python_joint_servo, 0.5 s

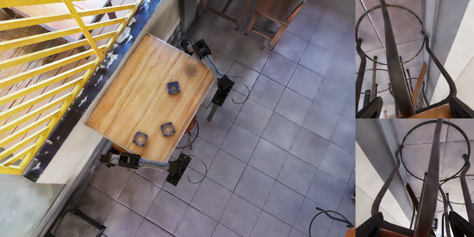R joints -30 184 121 -23 -25 66, 439 -476 -319, 27 33 -90, -96 14 -24, 92. L joints 21 185 127 -24 26 -63, 481 420 -312, 26 -37 -89, 95 -7 31, 92. Camera -44 398 1789, 12 -21 -97, -86 -50 0
right.servo_j([-0.520, 3.206, 2.113, -0.394, -0.432, 1.154])
right.gripper.move(0.092)
left.servo_j([0.374, 3.236, 2.217, -0.411, 0.453, -1.108])
left.gripper.move(0.092)

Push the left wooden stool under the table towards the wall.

right.servo_j([-0.588, 3.228, 2.219, -0.581, -0.467, 1.056])
left.servo_j([0.353, 3.261, 2.213, -0.461, 0.509, -1.114])
